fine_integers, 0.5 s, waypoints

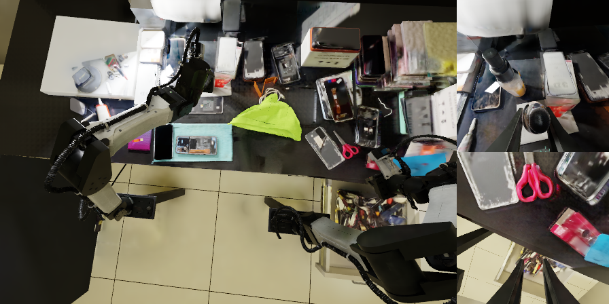R 173 -532 61, 14 8 -99, 45 -89 0, 28. L 493 68 103, 79 -3 -61, -5 -100 -1, 32. Camera 134 -83 759, 13 6 -99, 9 -99 -4
17267,-53179,6095,-30064,-7157,-2400,2765,49331,6762,10329,28068,-785,13869,3229

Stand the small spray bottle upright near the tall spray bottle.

24319,-49408,7455,-29872,-8491,-1622,2788,49580,6666,10557,27870,-730,14122,0
